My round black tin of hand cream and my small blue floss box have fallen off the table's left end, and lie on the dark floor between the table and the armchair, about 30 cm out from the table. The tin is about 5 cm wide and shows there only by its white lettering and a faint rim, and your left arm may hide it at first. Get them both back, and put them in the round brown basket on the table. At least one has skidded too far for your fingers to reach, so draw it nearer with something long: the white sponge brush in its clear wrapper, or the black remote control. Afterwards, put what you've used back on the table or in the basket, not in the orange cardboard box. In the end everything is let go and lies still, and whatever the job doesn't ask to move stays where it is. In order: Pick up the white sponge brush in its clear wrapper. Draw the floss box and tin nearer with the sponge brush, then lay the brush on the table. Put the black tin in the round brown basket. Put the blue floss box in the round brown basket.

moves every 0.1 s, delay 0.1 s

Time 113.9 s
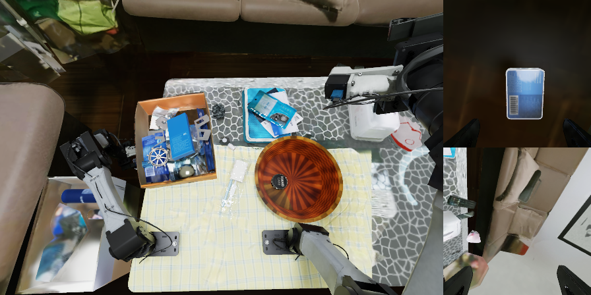C570 R576569318514541590470415543092 L394766328526596507532498405091

L508499500502501496500
L508499500501501496500
L508499500501501496500
L508499500502501496500
L508500500502501496500
L508499500502501496500
L508499500501501496500
L508499500501501496500
L508499500502501496500
L508499500502501496500
L508499500502501496500
L508499500501501496500
L509499499501501496500
L508499500502501496500
L508499500502501496500
L508499500502501496500
L508499500501501496500
L509499499501501496500
L508499500502501496500
L508500500502501496500
L508499500502501496500
L508499500501501496500
L510506499501501496500
L511513500502501496500
L513522499502501496500
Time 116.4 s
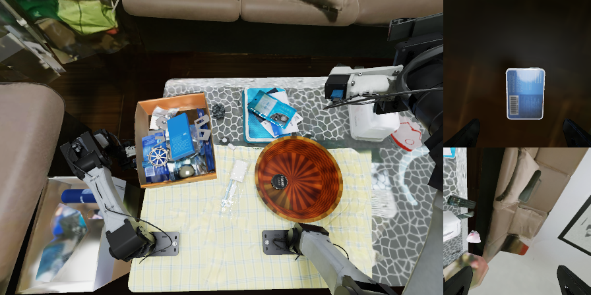C570 R576569318514541590470415543092 L394767328526596507532498405091

L514524499501501495500
L514522500501501496500
L512516503502501496500
L512512504502501496500
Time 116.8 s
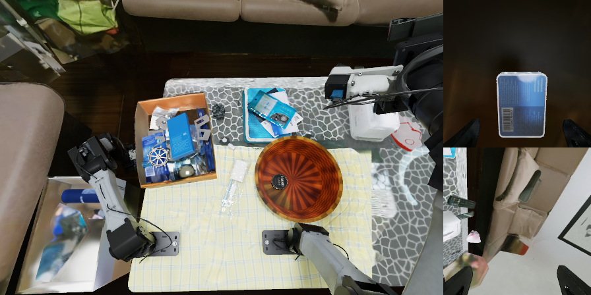C570 R576569318514541590470415543092 L395775327527596506532498405091

L512509504502501496500
L513508503502501496500
L514508501501501496500
L513508502501501496500
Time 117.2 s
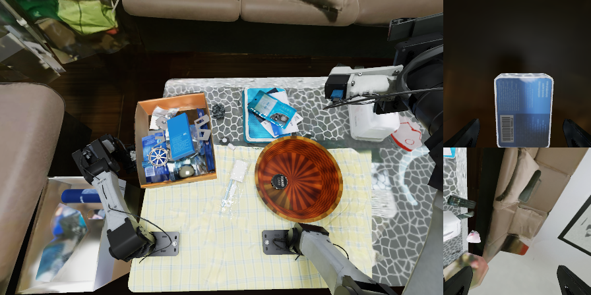C570 R576569318514541590470415543092 L395778327526596507532499405091

L513508502501501496500
L513506502501500496500
L513503502501500495500
L513500503501500496500
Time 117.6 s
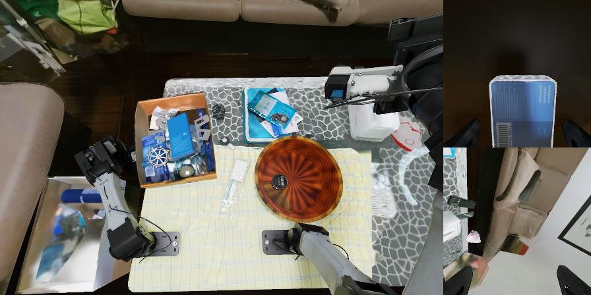C570 R576569318514541590470415543092 L395781327526596507532499405091

L512499503501500496500
L512499503501500496500
L513499503501501496500
L512499503501500496500
L512499503501500496500
L512499503501501496500
L512499503501500496500
L512499503501500496500
L512499503501501496500
L512499503501500496500
L512499503501500496500
L512499503501501496500
L512499503501500496500
L512499503501500496500
L512499503501500496500
L512499503501500496500
L512499503501501496500
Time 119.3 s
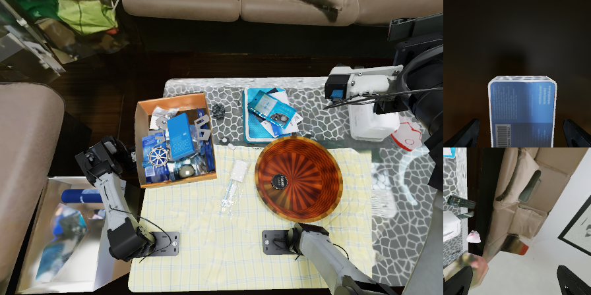C570 R576569318514541590470415543092 L395781327526596508532499405091

L511499502501501496500
L509500501500500497500
L507500500
L507500500
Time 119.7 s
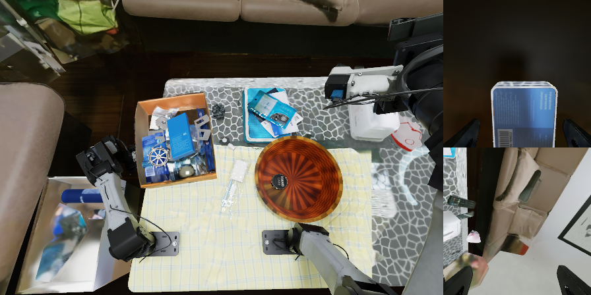C570 R576569318514541590470415543092 L396780328528596508532499405091

L506500500
L506500500
L506500500
L506500500
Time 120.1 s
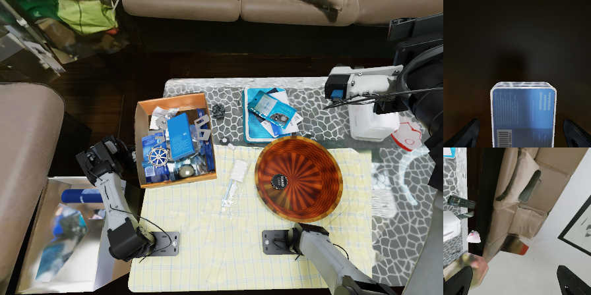C570 R576569318514541590470415543092 L397780328528596508532499405091

L506500500
L506500500500501498460
L506500500500501498460
L506500500500501498460
L505500500500501498460
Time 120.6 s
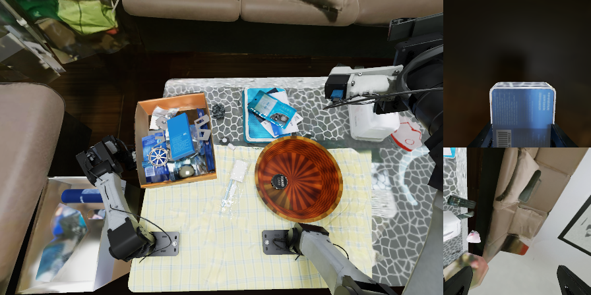C570 R576569318514541590470415543092 L397780328528596508532499405055

L506500500500501498460
L504500501501501499460
L503492501
L502484500
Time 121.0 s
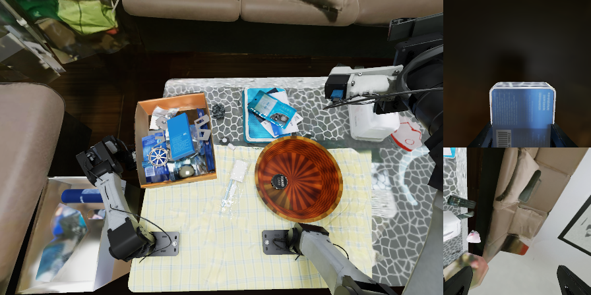C570 R576569318514541590470415543092 L397780328529595508532498405055

L500468498
L494452502501500500490
L488431512504497502490
L484416519506495504490
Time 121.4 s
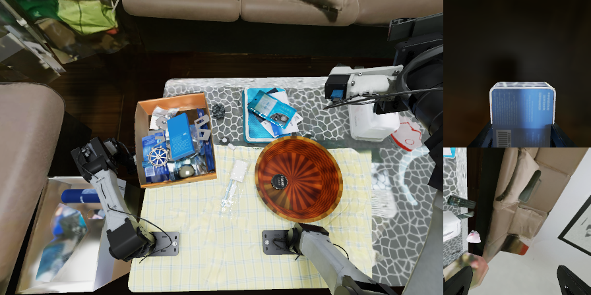C570 R576569318514541590470415543092 L402773322533595503532492405055

L488411516505492505490
L494413511504489504490
L499417504502487504490
L501420501502486503490
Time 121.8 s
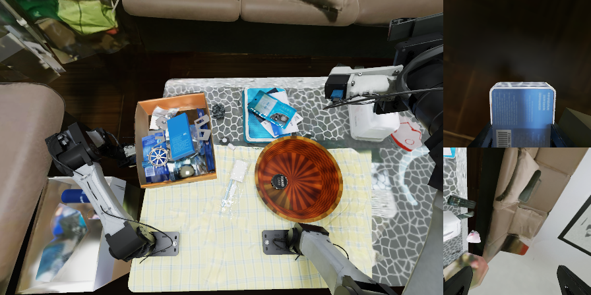C570 R576569318514541590470415543092 L400749324529595507538495408055

L501420501502485504490
L502419502502485504490
L503418501501485504490
L505419499501486504490
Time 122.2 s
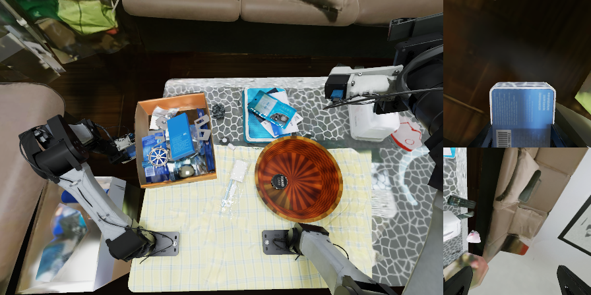C570 R576569318514541590470415543092 L401725323526596512551497414055

L505420498501486505490
L506421496500486505490
L506422495500485504490
L506423495501485504490
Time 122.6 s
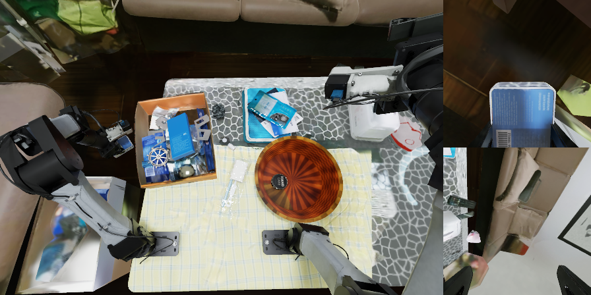C570 R576569318514541590470415543092 L403700323521597515562498421055

L506424494501485505490
L507424494501485505490
L508427496502487505490
L507428501504488506490
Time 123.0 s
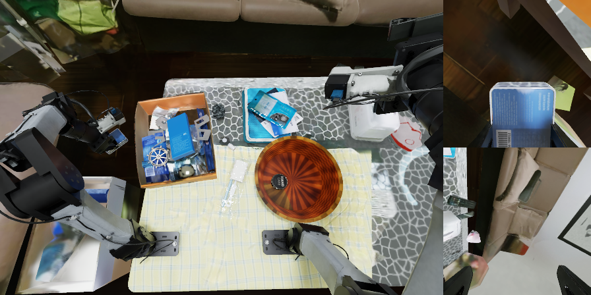C570 R576569318514541590470415543092 L407678319519597514572496431055

L510436502505490506490
L513443501504492506490
L523445497504494505490
L532444495505495505490
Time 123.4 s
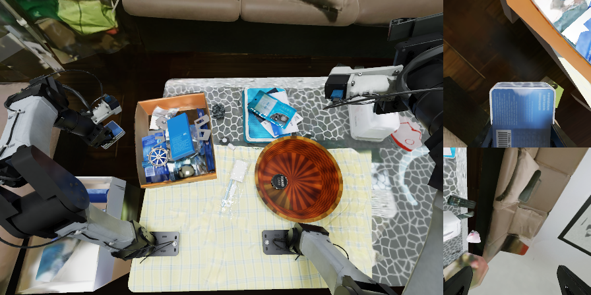C570 R576569318514541590470415543092 L413661318516598515577497436055

L536450495506497504490
L535458496507498504490
L533467495505499503490
L535476491504500502490
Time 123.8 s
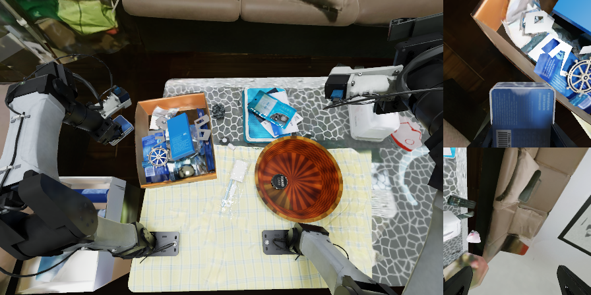C570 R576569318514541590470415543092 L426649316514597517577500436055

L537481490504501502490
L538486487503501501490
L539492486502502501490
L539496485501502500490
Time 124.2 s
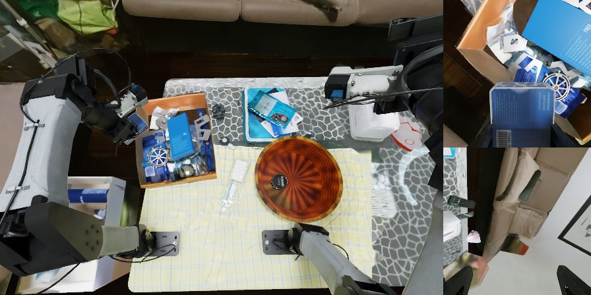C570 R576569318514541590470415543092 L441643314516597519573502432055

L539497486502503500490
L538497487503503500490
L538496488503503501490
L538497488503503501490
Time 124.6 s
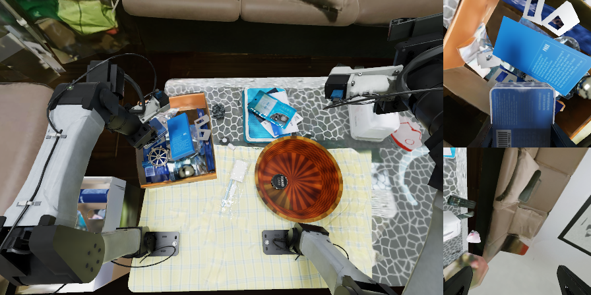C570 R576569318514541590470415543092 L455643311518597518568501427055

L537497489503502501490
L537498489503502500490
L536497489504502500490
L536497489504502500490
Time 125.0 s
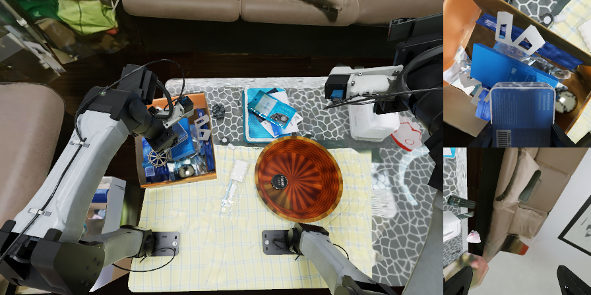C570 R576569318514541590470415543092 L470643309520596517562501422055

L536497489504502500490
L535498489503502500490
L535498490503502500490
L536498491503502500490
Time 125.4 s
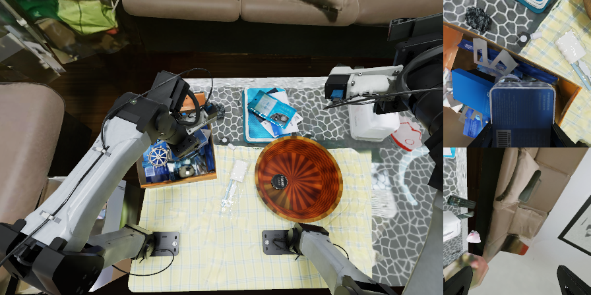C570 R576569318514541590470415543092 L484643305523596517556502417055

L537499494503502500490
L537499496503502500490
L539495499505502499490
L540492501506502498490
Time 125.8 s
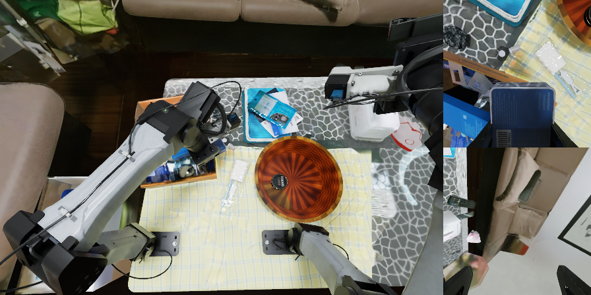C570 R576569318514541590470415543092 L498645301524596515550501413055

L541491502506502498490
L541493502505502498490
L541494502505502498490
L542495503505501498490
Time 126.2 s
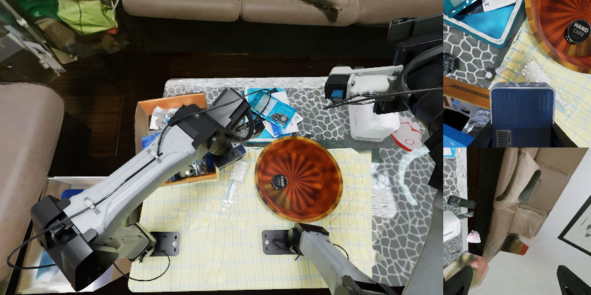C570 R576569318514541590470415543092 L512645299526595515544502410055

L543495504505501497490
L543495504505500497490
L542497503505500497490
L543498503505500497490
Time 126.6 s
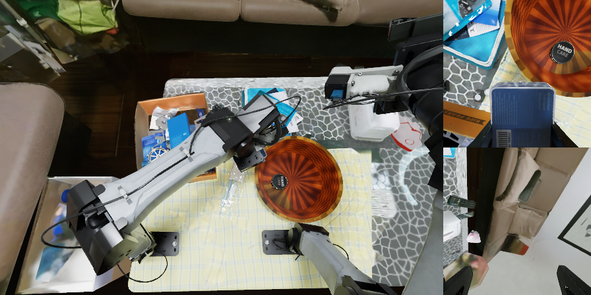C570 R576569318514541590470415543092 L529647298529595514539502408055

L542499503504499497490
L542501502504499497490
L543502501504498496490
L542503500504498496490
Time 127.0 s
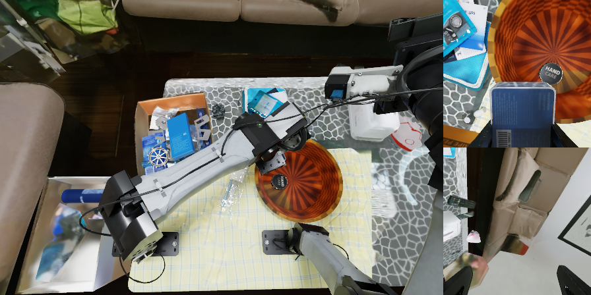C570 R576569318514541590470415543092 L541650296530594514537502407055

L542505499504498496490
L541507499503497496490
L540508499503497496490
L539510498503497496490
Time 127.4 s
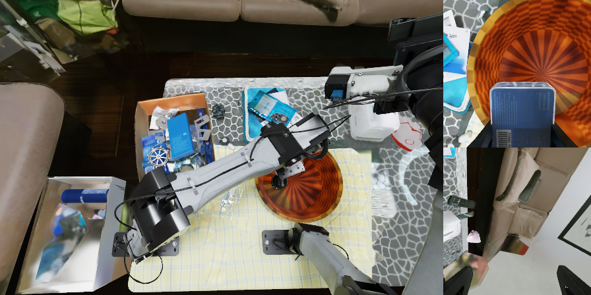C570 R576569318514541590470415543092 L555654294533593513536501407055

L539511497503496496490
L538512495503496496490
L535517496502496498490
L531521497501497499490
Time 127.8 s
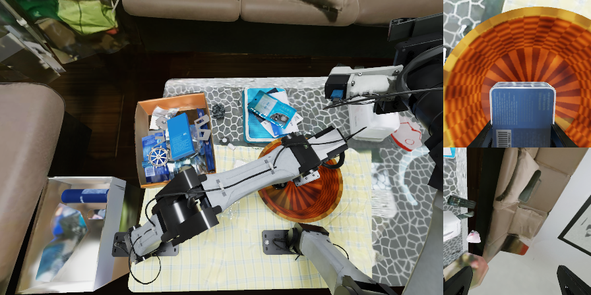C570 R576569318514541590470415543092 L568663290535593513537499407055

L528524499501497500490
L518514502502497499490
L513512504502497500490
L510510506503497501490
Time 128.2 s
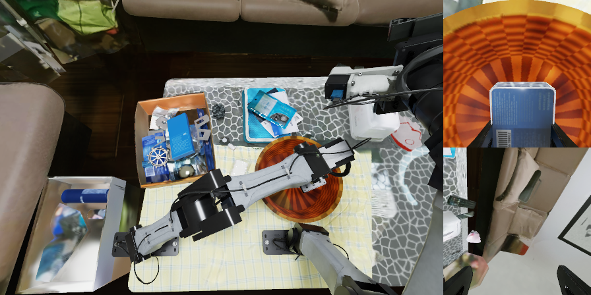C570 R576569318514541590470415543092 L574672288532594510538498407055

L509513506503498501490
L506516504502498503490
L505513504502499502490
L505507505502499501490
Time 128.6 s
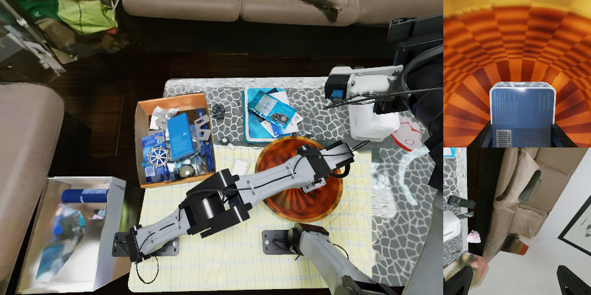C570 R576569318514541590470415543092 L575678288530595510538498408055

L504503505503499501490
L505502505503499501490
L504503505503499501490
L503505504
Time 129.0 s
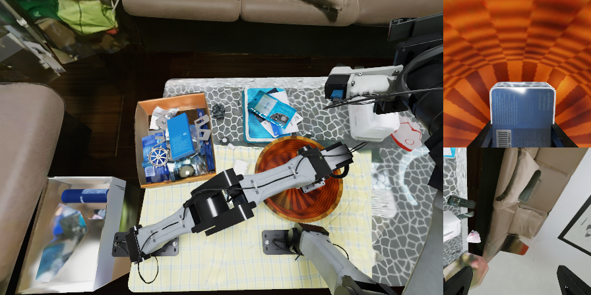C570 R576569318514541590470415543092 L576681289528596509539498408055

L502505504502499501490
L502504504
L501504504
L500504503
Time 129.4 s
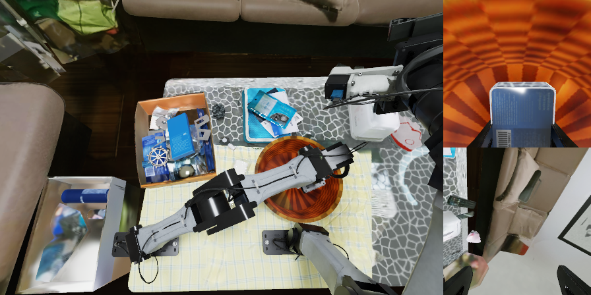C570 R576569318514541590470415543092 L576681289528596509539498408055

L500504503
L500504503
L500504503
L500504503
L500504503
L499504503
L499504502
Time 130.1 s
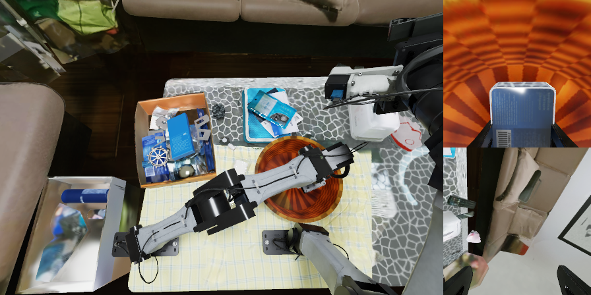C570 R576569318514541590470415543092 L577681289528596510539498408055

L499504502
L499504502
L499504502501499501515
L499504502501499501515
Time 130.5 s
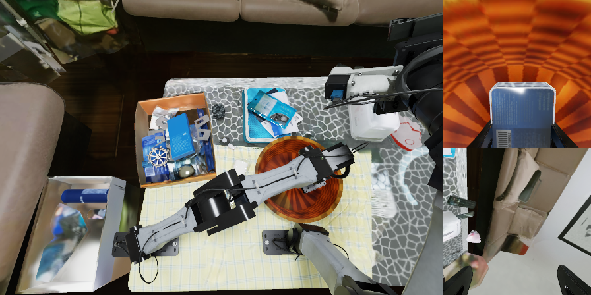C570 R576569318514541590470415543092 L577681289527596510539499408056

L499504502501499501513
L500499502
L500499502
L500499502
L501491502501500498500
L501483502502500497500
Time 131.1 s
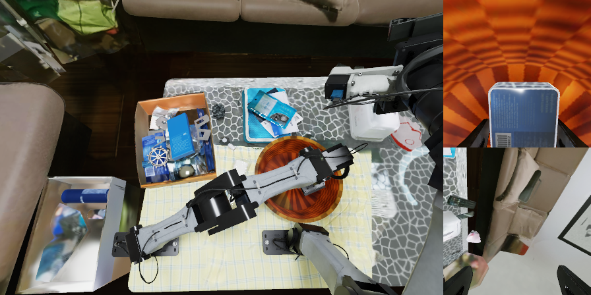C570 R576569318514541590470415543092 L576683289526596511539500408069

L502466502503500493500
L503449502504500490500
L499427500505500486500
L496409499507500483500
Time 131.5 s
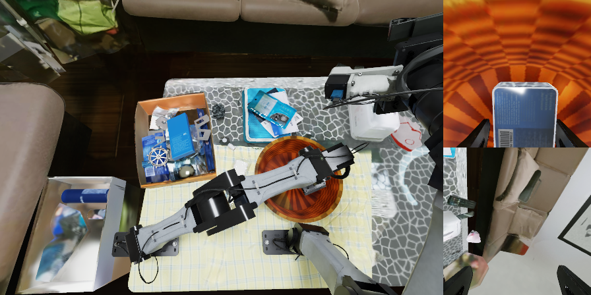C570 R576569318514541590470415543092 L577679290529595513540500408069

L496425499506500486523
L491432496505500487523
L484441493504500489510
L479443491504501490500
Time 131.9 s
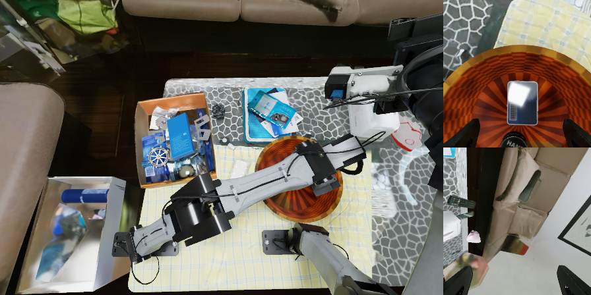C570 R576569318514541590470415543092 L576658290542589518540500408091

L481438491504501488500
L486451493504501491500
L490469495502501494500
L493485496501501497500
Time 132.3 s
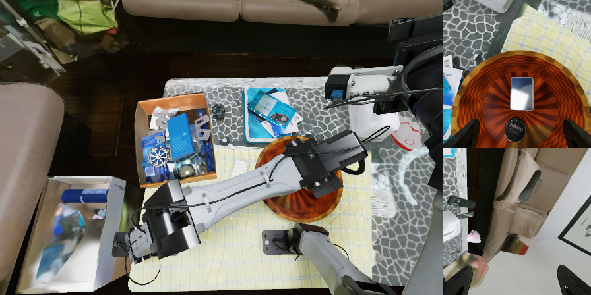C570 R576569318514541590470415543092 L572644288549584522540500408091

L494491496
L495489497
L495488497
L495488497
L495488497
L495488497
L495488497
L495488497
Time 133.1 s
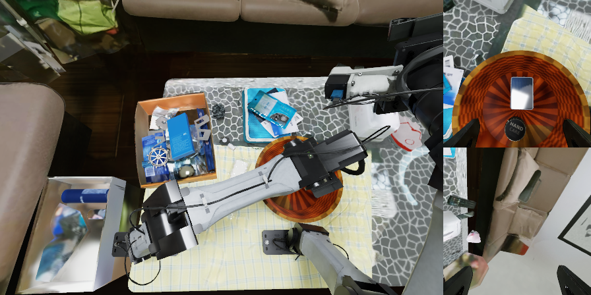C570 R576569318514541590470415543092 L572645288549585522540500408091

L495487497
L497487498
L499491499
L499497499
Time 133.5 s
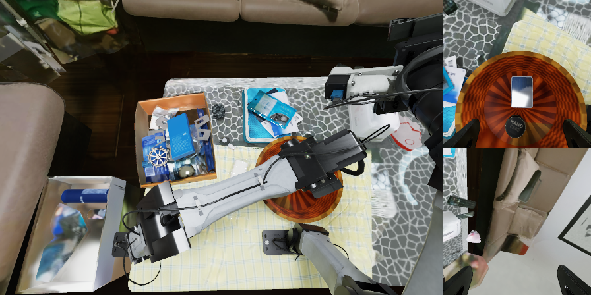C570 R576569318514541590470415543092 L571642288551583522540500408091

hold
hold
hold
hold
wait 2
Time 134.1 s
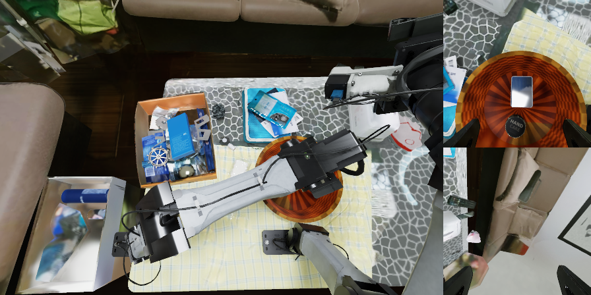C570 R576569318514541590470415543092 L571642287550584522540500408091

L500498500
hold
hold
hold
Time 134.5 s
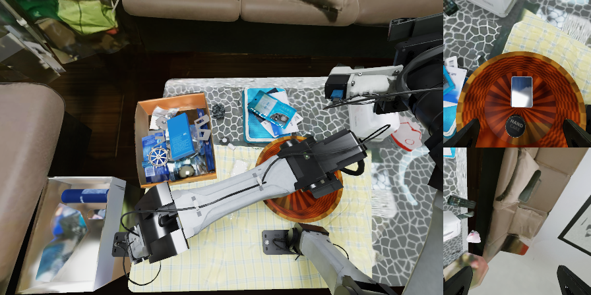C570 R576569318514541590470415543092 L571641287551583522540500408091

hold
hold
hold
hold
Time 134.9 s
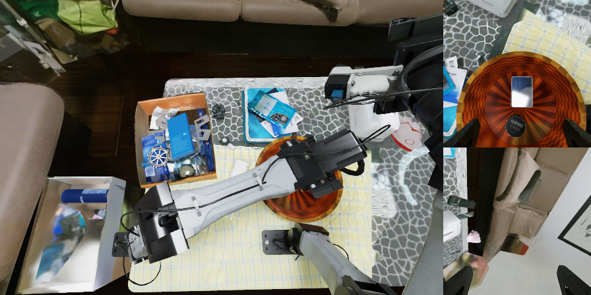C570 R576569318514541590470415543092 L571641287551583522540501408091

done
